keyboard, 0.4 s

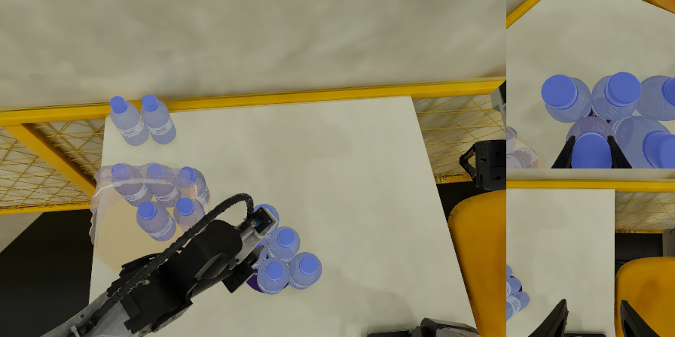R 350 515 232, -3 89 46, 100 0 8, 51. L -1 674 138, 55 71 44, 62 1 -79, 30. Camera 821, 0 92 39, 100 0 0

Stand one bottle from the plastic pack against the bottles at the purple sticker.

L> a1 z21
